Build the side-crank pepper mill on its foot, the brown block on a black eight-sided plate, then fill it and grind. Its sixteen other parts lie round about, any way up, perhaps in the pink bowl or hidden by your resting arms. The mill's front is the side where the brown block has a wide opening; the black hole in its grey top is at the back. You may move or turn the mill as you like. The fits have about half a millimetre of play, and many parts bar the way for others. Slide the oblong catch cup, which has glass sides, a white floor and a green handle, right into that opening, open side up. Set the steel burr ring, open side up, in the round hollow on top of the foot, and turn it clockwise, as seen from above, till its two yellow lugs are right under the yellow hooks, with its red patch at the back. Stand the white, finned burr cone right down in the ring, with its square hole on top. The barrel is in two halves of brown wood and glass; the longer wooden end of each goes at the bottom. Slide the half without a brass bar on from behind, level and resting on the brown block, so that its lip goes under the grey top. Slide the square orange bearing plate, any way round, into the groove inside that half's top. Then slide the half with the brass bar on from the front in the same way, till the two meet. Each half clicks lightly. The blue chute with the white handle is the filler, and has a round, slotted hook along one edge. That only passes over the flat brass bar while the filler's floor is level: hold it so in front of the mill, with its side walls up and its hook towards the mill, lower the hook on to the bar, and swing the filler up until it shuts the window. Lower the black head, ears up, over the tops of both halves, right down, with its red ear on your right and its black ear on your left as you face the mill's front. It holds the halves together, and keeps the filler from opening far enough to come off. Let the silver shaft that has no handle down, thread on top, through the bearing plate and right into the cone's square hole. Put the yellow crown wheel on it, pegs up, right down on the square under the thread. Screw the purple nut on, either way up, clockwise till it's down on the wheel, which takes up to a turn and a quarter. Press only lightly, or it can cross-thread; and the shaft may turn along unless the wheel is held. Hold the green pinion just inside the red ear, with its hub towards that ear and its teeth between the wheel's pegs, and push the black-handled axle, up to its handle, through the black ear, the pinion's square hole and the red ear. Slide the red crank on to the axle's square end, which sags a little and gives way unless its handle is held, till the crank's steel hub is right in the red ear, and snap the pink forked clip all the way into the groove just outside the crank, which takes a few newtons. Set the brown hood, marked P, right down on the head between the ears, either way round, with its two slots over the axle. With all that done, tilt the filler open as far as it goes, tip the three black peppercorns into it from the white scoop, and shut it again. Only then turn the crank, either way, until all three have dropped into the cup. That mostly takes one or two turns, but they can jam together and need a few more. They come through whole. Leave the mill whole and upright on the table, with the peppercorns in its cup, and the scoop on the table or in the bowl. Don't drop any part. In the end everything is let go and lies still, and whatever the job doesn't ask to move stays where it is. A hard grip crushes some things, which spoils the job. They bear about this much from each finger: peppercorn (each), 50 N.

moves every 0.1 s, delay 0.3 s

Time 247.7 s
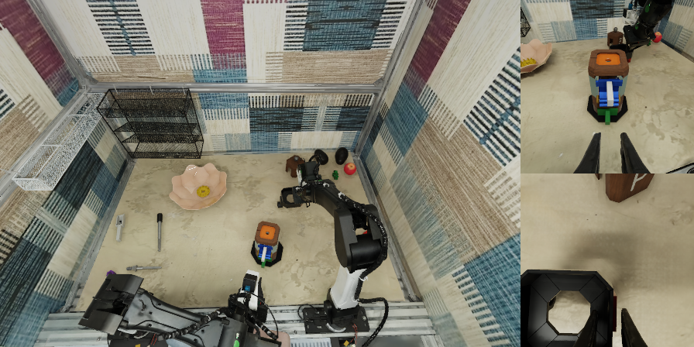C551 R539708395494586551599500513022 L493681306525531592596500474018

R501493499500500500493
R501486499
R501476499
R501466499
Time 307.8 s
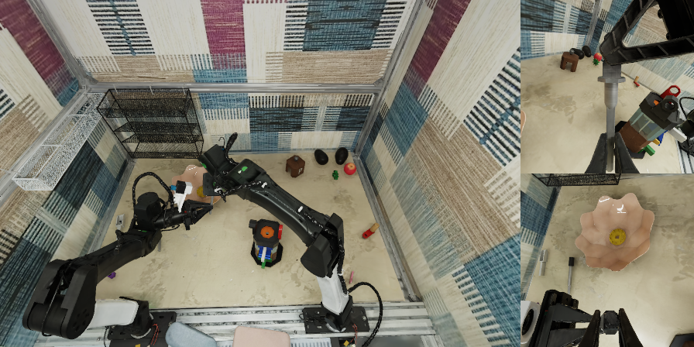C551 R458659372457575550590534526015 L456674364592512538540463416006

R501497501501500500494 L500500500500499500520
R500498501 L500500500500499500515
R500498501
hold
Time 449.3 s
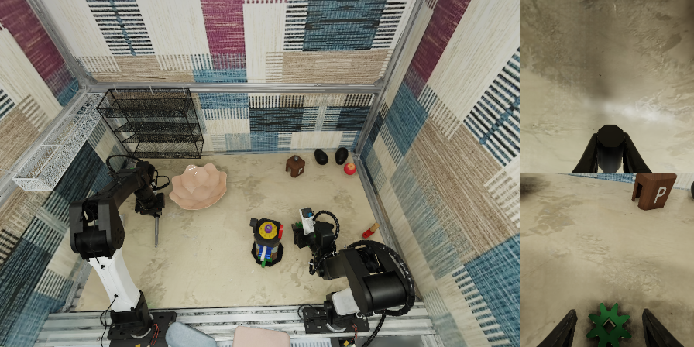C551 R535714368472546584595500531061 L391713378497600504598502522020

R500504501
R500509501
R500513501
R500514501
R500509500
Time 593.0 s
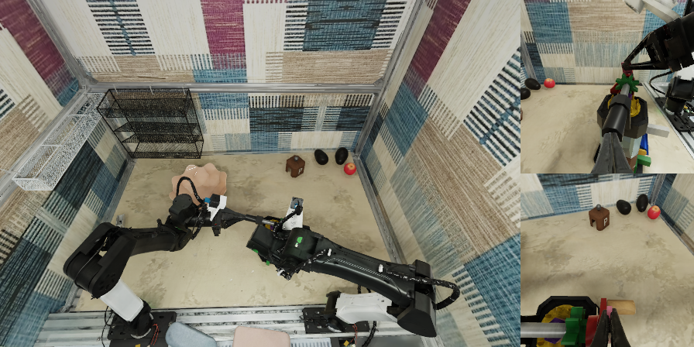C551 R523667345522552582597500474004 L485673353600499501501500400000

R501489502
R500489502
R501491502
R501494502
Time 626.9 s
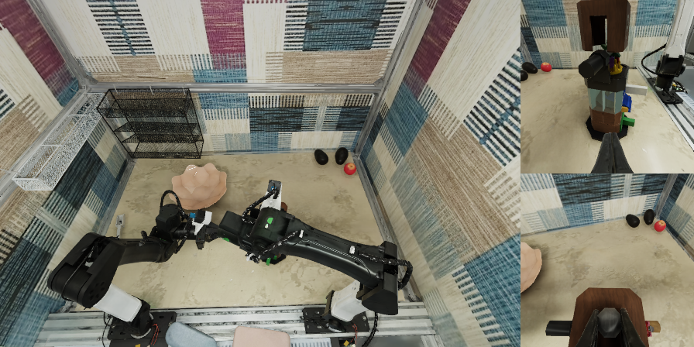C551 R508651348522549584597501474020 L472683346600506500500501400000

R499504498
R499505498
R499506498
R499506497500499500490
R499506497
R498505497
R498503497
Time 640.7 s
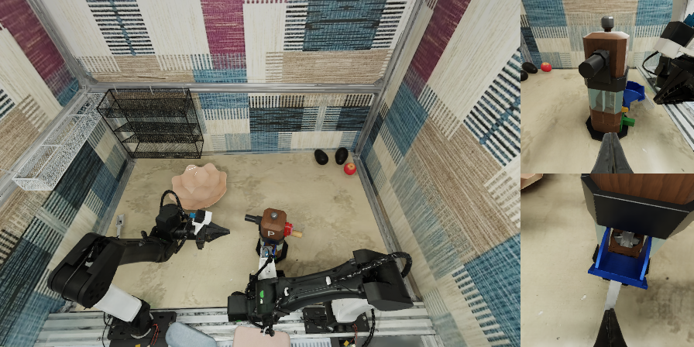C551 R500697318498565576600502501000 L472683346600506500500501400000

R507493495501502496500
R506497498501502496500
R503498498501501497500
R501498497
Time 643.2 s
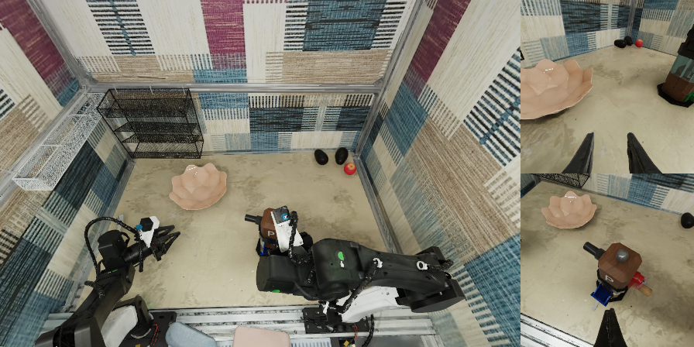C551 R511647322476561575594493535000 L421689350569519569571494430030

R513555493466460477500 L429523498488467506500
R508551489464455487500 L426519501489467507500
R499541488468451501500 L427516503491468508500
R490530489474450514500 L428513504492468509500
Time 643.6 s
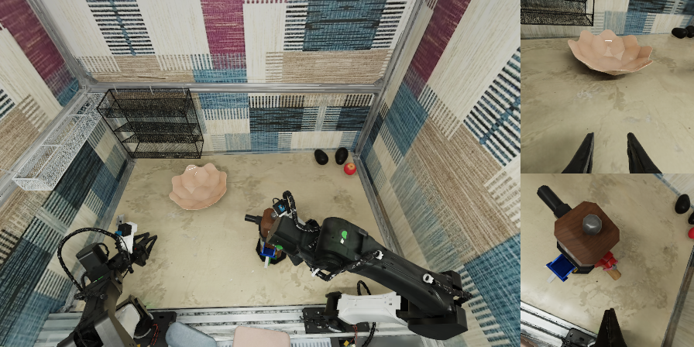C551 R524659326495583556581471551000 L397698349538533587593489464030

R484518495485451526500 L434512505494471510500
R480509501494452534500 L437510506497473510500
R480498509507457538500 L446509506499478509500
R480490514517461540500 L453506507500481509500
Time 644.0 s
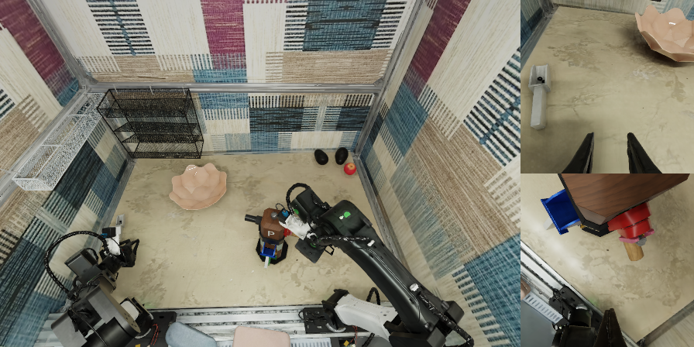C551 R532672324488597519561492579000 L378707348508546588599489497030

R483483519526467539500 L464501512502487509500
R487478522533472537500 L472499516503491508500
R492474525538478532500 L479497518504494507500
R497472526540483529500 L484493518505496506500
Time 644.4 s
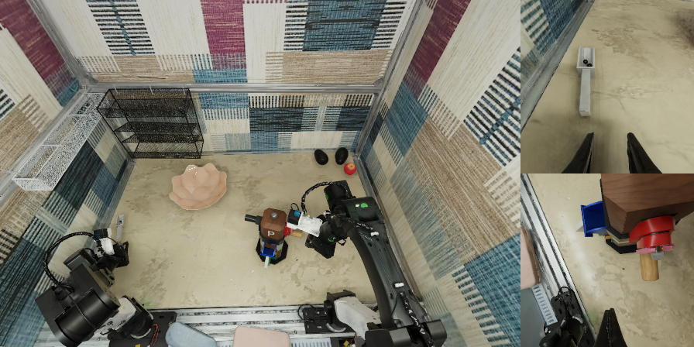C551 R532674327451587509533509594000 L363715348486553584598495519030

R499473523539487523500 L487490514505497506500
R501475520536490519500 L489489510504498505500
R499479515529493514500 L492490507503498504500
R499482512523495511500 L494492506503499503500
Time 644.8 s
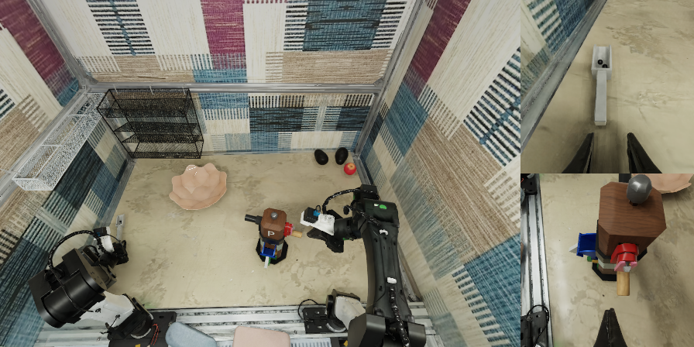C551 R534668334430567525522487597000 L360717351482552583597497523030

R497487508516496509500 L496493505502499502500
R497491506512497507500 L496493505
R496494504509498506500 L497495504
R497495503507499505500 L498496503
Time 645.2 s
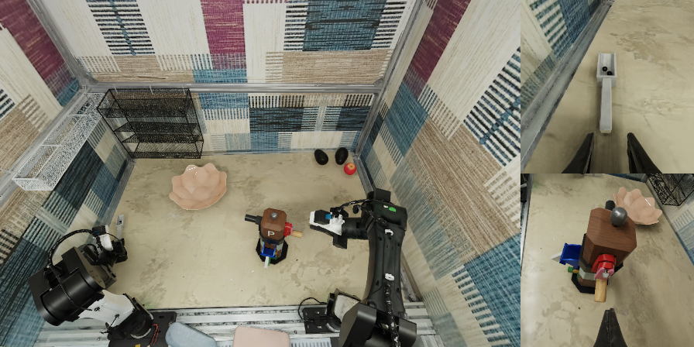C551 R534665337424556533520471594000 L359716352480551584597499524030

R497495503506499505500 L499498501
R498495503506499505500
R498495503505500504500
R499496502504500503500
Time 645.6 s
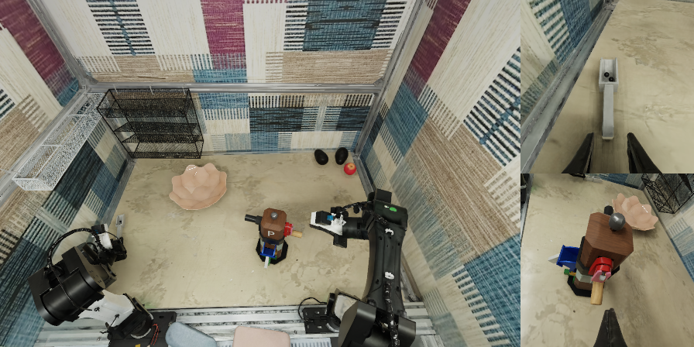C551 R534664337422552534519468593000 L358715353479549584597500524030

R499497501
hold
hold
hold
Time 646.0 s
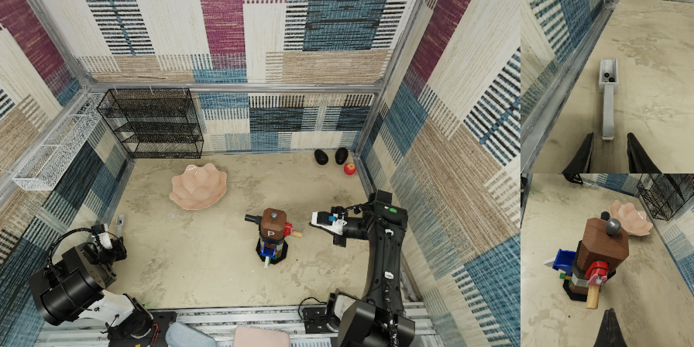C551 R534663338420548536520465591000 L358715353479549584597500524030

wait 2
L499501503
L497502507
L495506513
L494510517501500500500
L494512519
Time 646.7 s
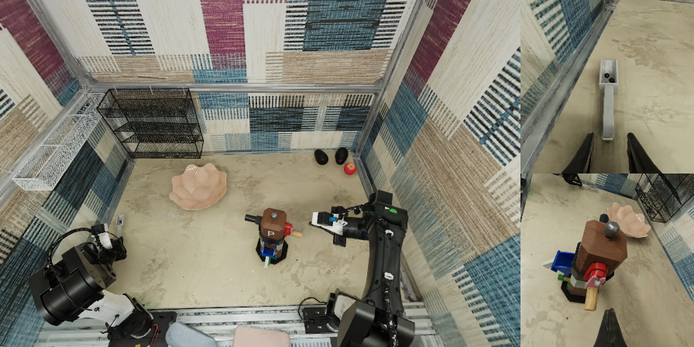C551 R533662338420547536520464591000 L358715353479549584597500524030

L493510519
L493505515
L494503511
L496502505
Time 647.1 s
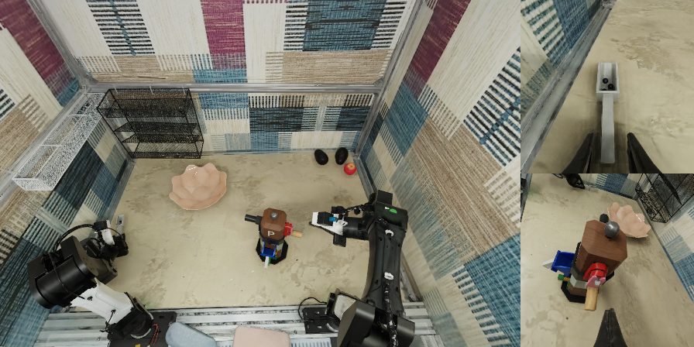C551 R533662338420547536520464591000 L357718358480550584597499523030

L499503502
L500504500
L501504499
L501505499
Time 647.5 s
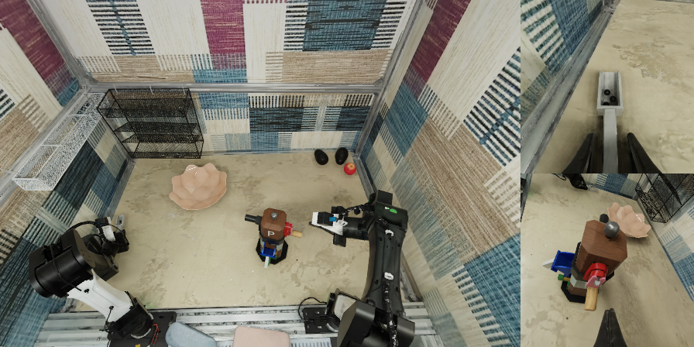C551 R533662338420547536520464591000 L355718362479548585597501524030

L501505499
L501505499
L501503499
L501502499
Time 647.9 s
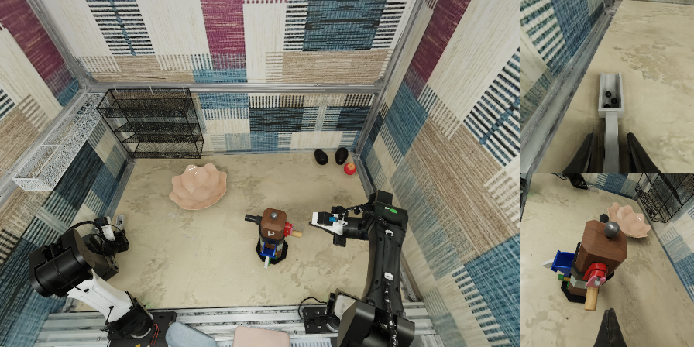C551 R533662338420547536520464591000 L355719362479548585597501524030

hold
hold
L501501499499500500476
L501501499499500500476
L501501499499500500489
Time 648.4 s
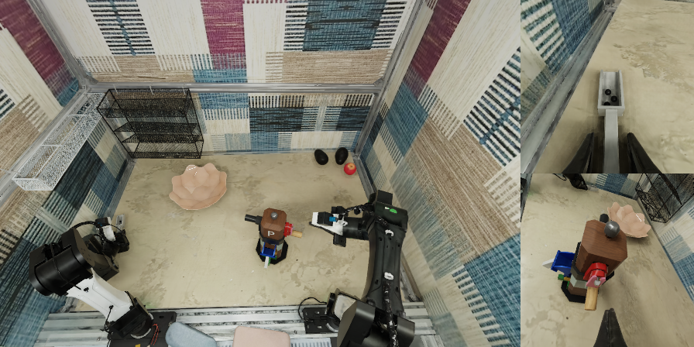C551 R533663338420547536520464591000 L355719362479548585597500524030

L501501499499500500495
L501501499499500499495
L501501499499500499495
L501494498
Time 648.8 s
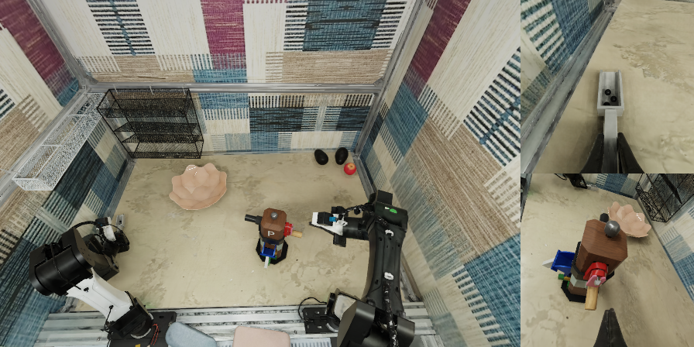C551 R533663338420548536520464591000 L355719362478548585597500524011

L501487498
L501478498
L499470500
L498478501
L498488501
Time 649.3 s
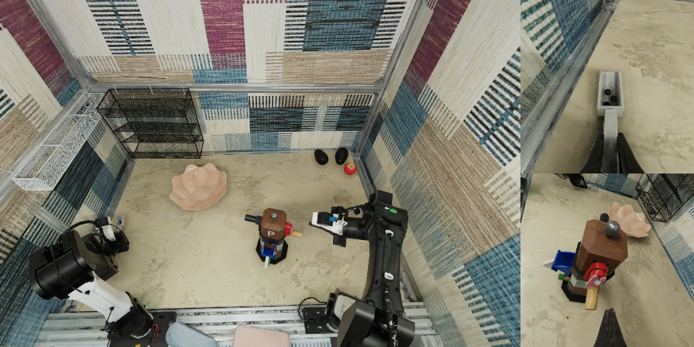C551 R533663338420548536520464591000 L356718362479549584597500524012

hold
hold
L497497501
L497495502
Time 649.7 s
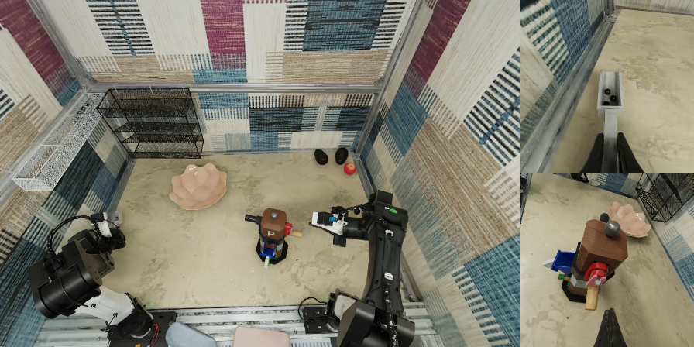C551 R533663338420548536520464591000 L356711362479549585597500524012

L497494503
L497494503
L498495502
L499497501
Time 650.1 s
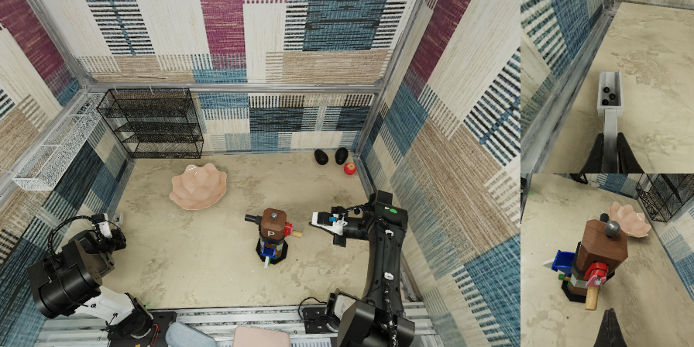C551 R533663338420548536520464591000 L356712362479550584597499524012

hold
hold
hold
hold
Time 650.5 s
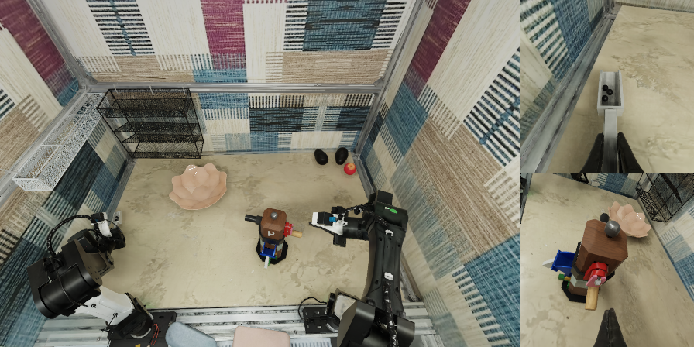C551 R533663338420548536520464591000 L356711362479550584597500524012

hold
hold
hold
hold
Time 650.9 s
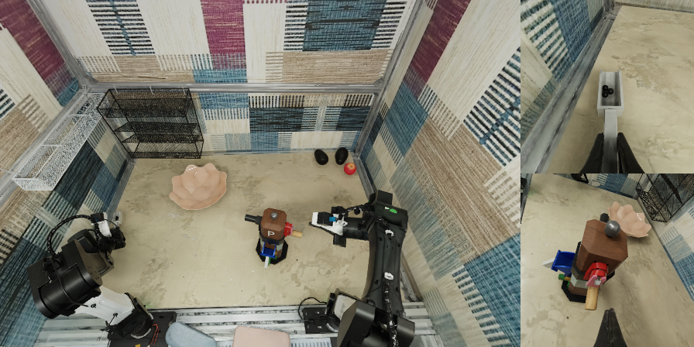C551 R533663338420548536520464591000 L356711362479550584597500524012

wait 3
L507498499501501501490
L513497497
L530495493502502500490
L544495489502503500490
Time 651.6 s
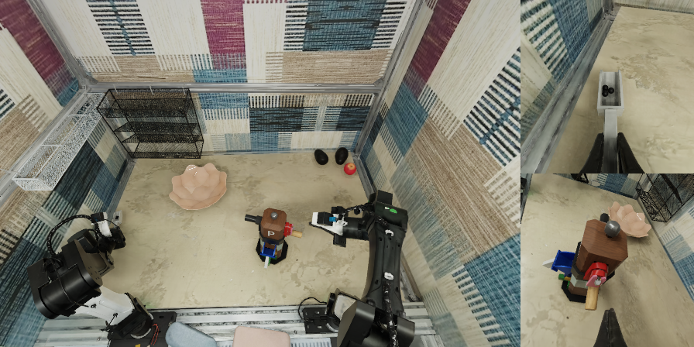C551 R533663338420548536520464591000 L356711362479549585597499524012

L552495486502502499490
L551495485501501498490
L548499484500499497490
L545504482498498496490
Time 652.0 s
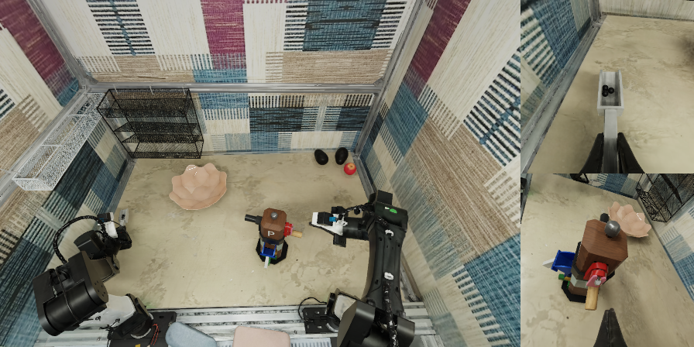C551 R533663338420548536520464591000 L366707361483544588598501518012

L545509480496497495490
L544511479494495495490
L543512478494494496490
L540515477492493497490
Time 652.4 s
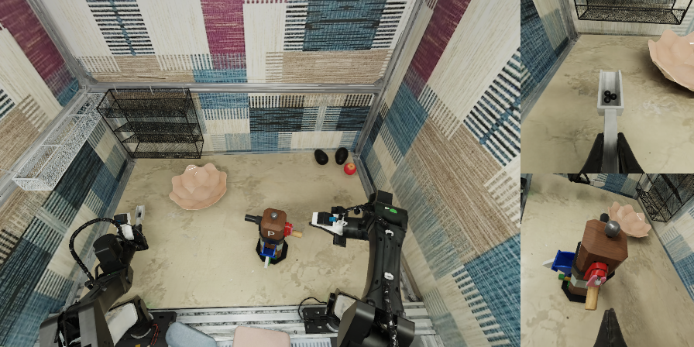C551 R533663338420548536520464591000 L385699359491536593600502509012

L535518476491491498490
L530517476492489499490
L526512474493488501490
L524501474496488502490
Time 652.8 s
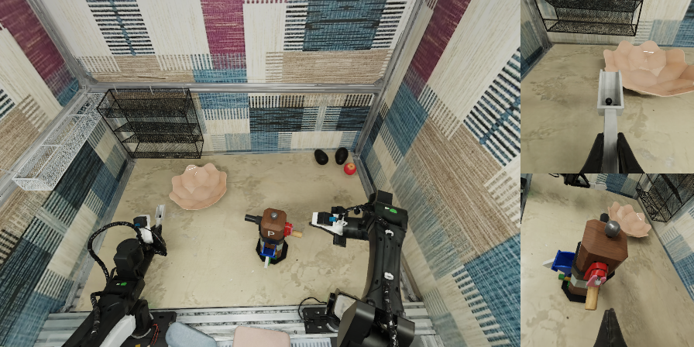C551 R533663338420548536520464591000 L409694354503532595600498498012

L522492473499488502490
L521489472500488503490
L518491471501487504490
L516491473502488504490
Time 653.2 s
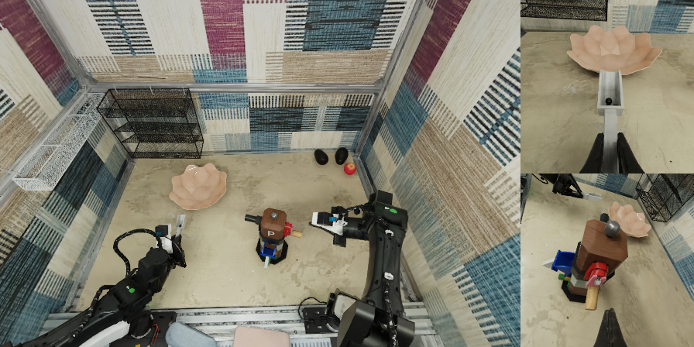C551 R533663338420548536520464591000 L425696346508537593600497493012

L517490473503488504490
L519487473505490503490
L522485473506492503490
L522483474508494503490
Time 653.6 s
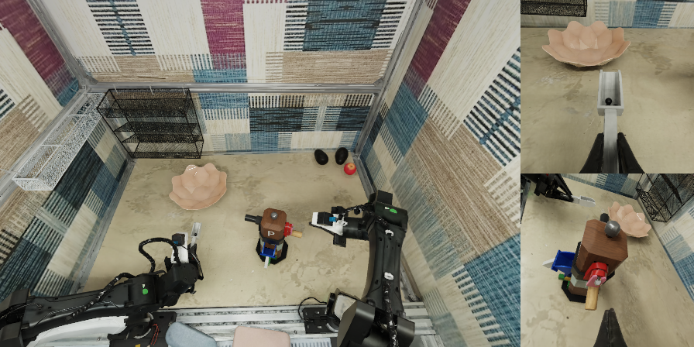C551 R533663338420548536520464591000 L440693336510540591599497490012

L523483474508495504490
L525481475509497505490
L526480475509499506490
L526479476510500507490
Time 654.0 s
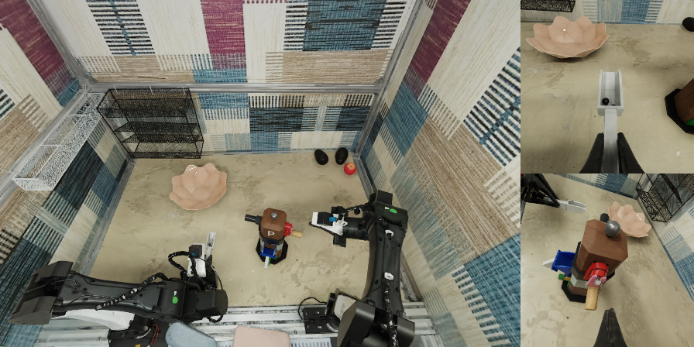C551 R533663338420548536520464591000 L456691325511542590599495491012

L528479476510502508490
L530479477511503508490
L530482480511504509490
L530485482511505509490
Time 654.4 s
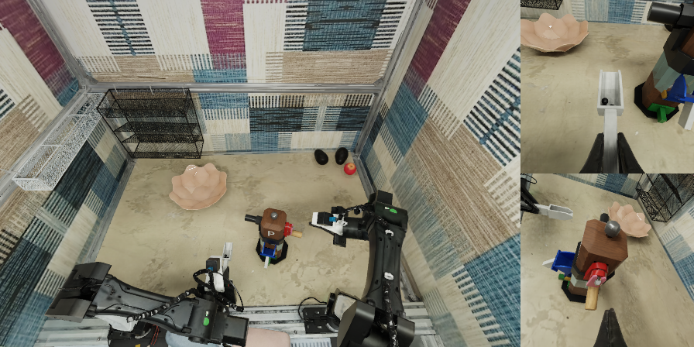C551 R533663338420548536520464591000 L470687314513542590599492490012

L529492487511508510490
L528497491511510509490
L525501495511511509490
L525502496510510508490
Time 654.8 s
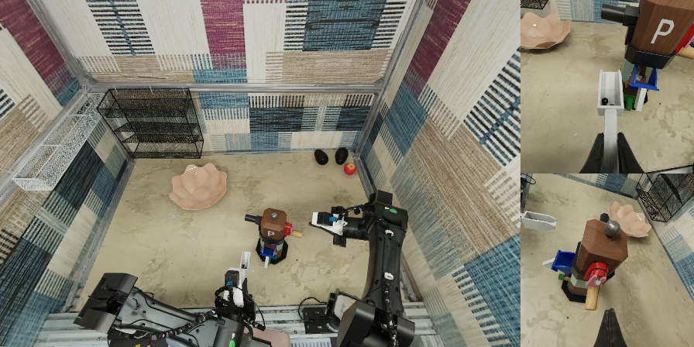C551 R533663338420548536520464591000 L484684305517541590599490486012

L520502497510509508490
L514501499510507508490
L507499500510504508490
L501499502510503509490
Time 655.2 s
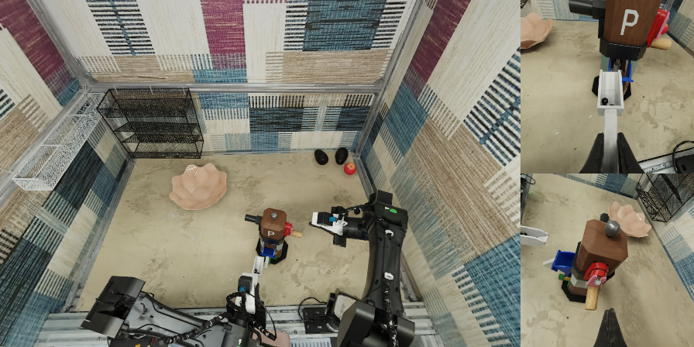C551 R533663338420548536520464591000 L492685302524541588597490478012

L498499503510502509490
L496499503510501508490
L495499503510501508490
L495499503510501508490
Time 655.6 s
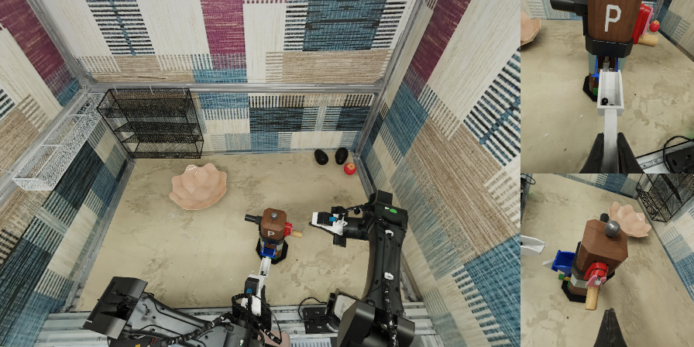C551 R533663338420548536520464591000 L496685301527541587596490475012

L495498503509501507490
L495497503507501506490
L496497503505500504490
L497499502503500502490
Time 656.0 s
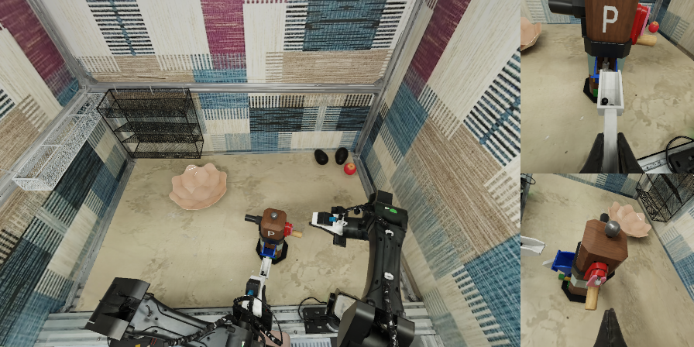C551 R533663338420548536520464591000 L496685302527538589596495473012

hold
hold
hold
L500502499
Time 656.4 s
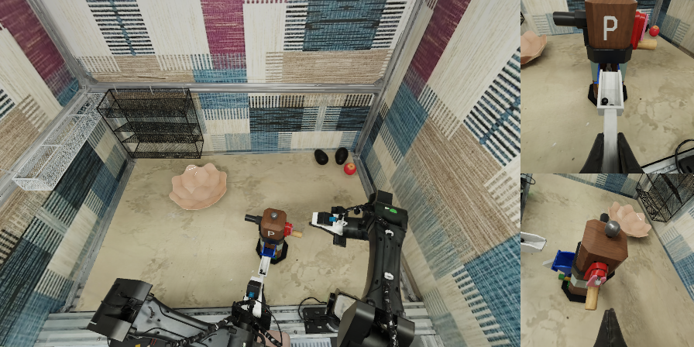C551 R533663338420548536520464591000 L495684302526534590596499473012

L500502499
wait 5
L500502504
L501503507
L502504514499499500490
L505503519
L507501523498499499490
L508498521497500499490
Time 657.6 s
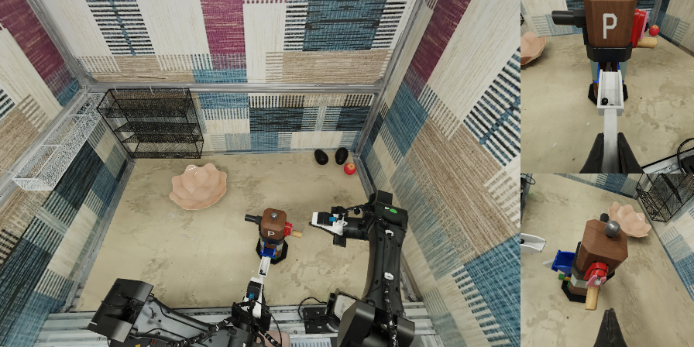C551 R533663338420548536520464591000 L495686303526534590596501472012

L509492514492501498490
L508487509487501498490
L506483504483501499490
L506480501481501499490
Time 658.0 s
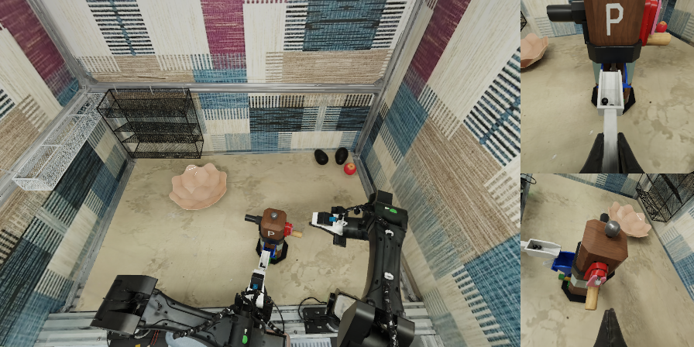C551 R533663338420548536520464591000 L496689309522534591597505474012

L504480499480502500490
L500482499479502502490
L499484500478502503490
L499484500478501503490
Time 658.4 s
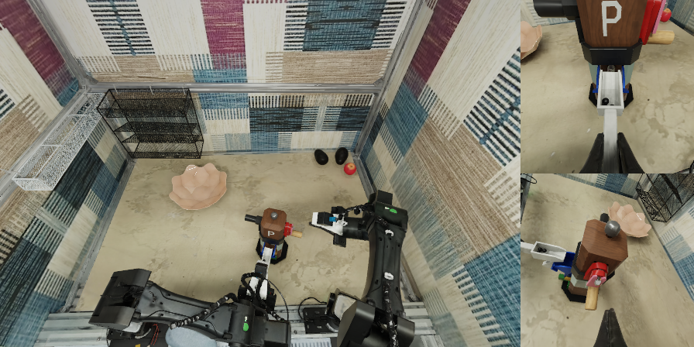C551 R533663338420548536520464591000 L498686311521548585597503474012

L499484499479501502490
L499485499479502502490
L499486499479502503490
L499486500479502503490
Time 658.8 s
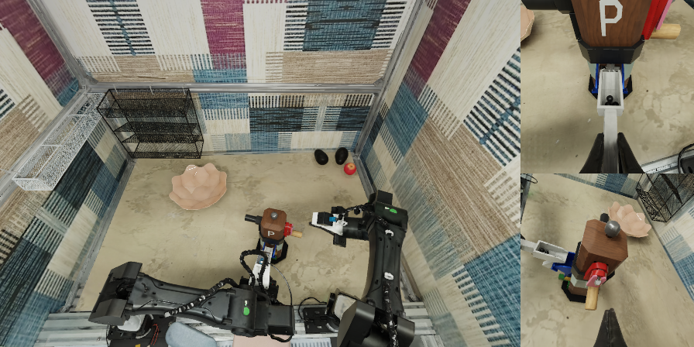C551 R533663338420548536520464591000 L498684312519562577597502475012

L500487500479502503490
L500491499478503504490
L501495499478503506490
L501495499478503506490
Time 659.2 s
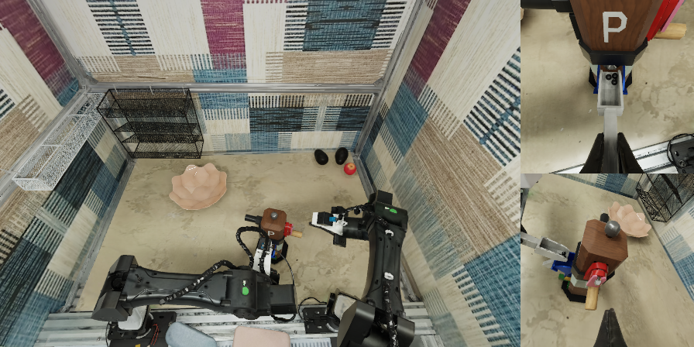C551 R533663338420548536520464591000 L498678314516576563597500476012

L501494499478503505490
L500493498478504505490
L499494497482504503490
L499496495485503502490
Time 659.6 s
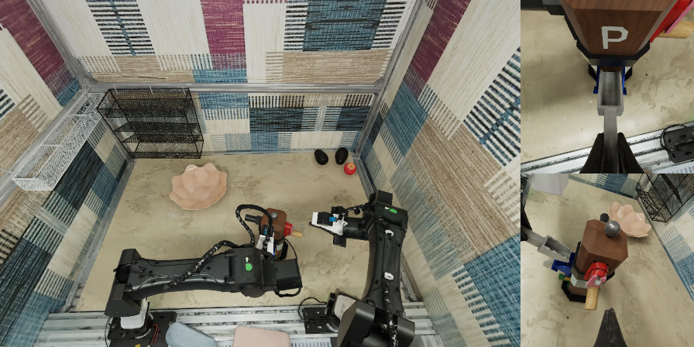C551 R533663338420548536520464591000 L499677316512586550597501476012

L498498494490503502490
L501498494493503500490
L502497495495502499490
L502497496496502498490
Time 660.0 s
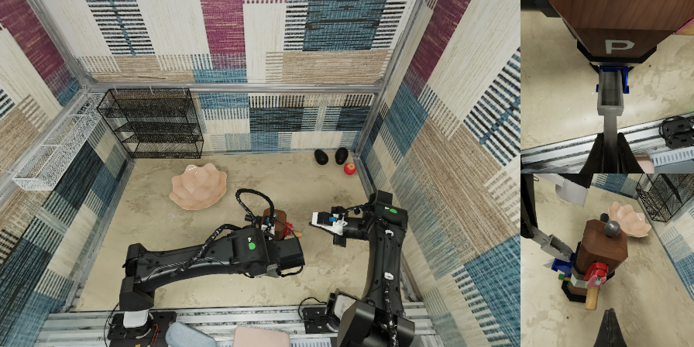C551 R533663338420548536520464591000 L498675317508592538597502476012

L503497496496501498490
L503497497497501498490
L503498498498501498490
L502499500
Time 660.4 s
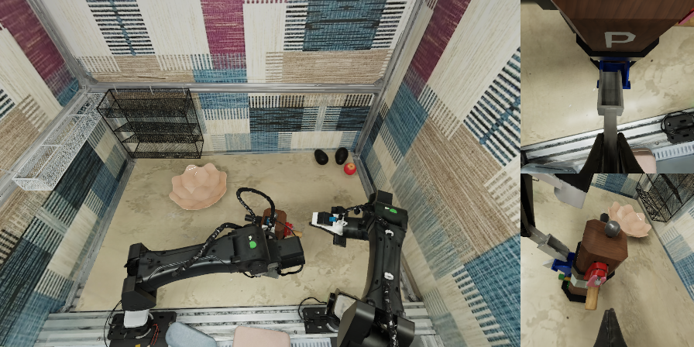C551 R533663338420548536520464591000 L498675316507593535597502474012

L502499501
L501499501
L501499502
L501499502
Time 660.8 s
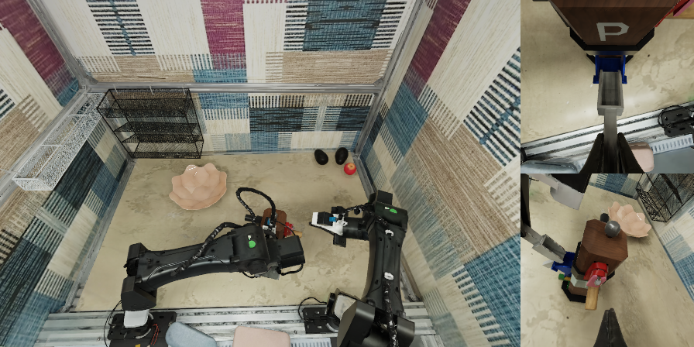C551 R533663338420548536520464591000 L498675315508594532596501473012

L501499502
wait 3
L499498496
L498497491
L495497481505500498490
L493496473510499497490
L483497469514500494490
L477494472517501490490
L461494483517503487490
L453493491516506485490
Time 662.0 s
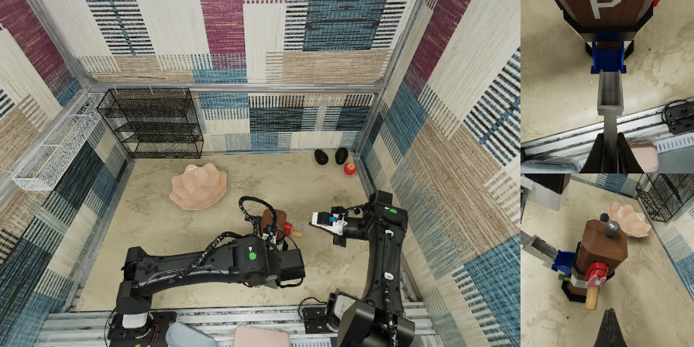C551 R533663338420548536520464591000 L497677307509592537595504469012

L450495503514509484490
L453496512513511484490
L470498532513513486490
L486500547513515488490
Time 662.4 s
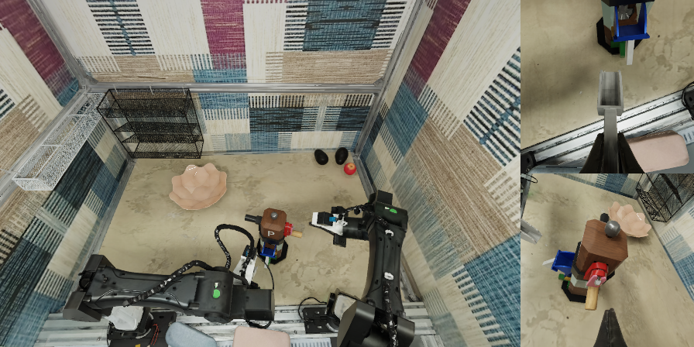C551 R533663338420548536520464591000 L482679302517587547593503462012

L499500562513516489490
L505502564513519490490
L510500562513523490490
L514498561513526489490
